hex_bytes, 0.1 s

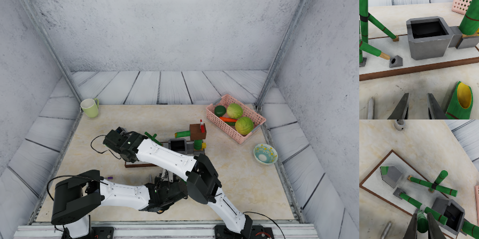R -177 710 450, -1 76 65, 71 -45 54, 13. L -48 805 366, 9 51 86, 99 2 -11, 25. Camera 881, 0 76 65, 100 0 0

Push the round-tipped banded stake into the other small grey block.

800800800800800800FFF800800800800800800B89
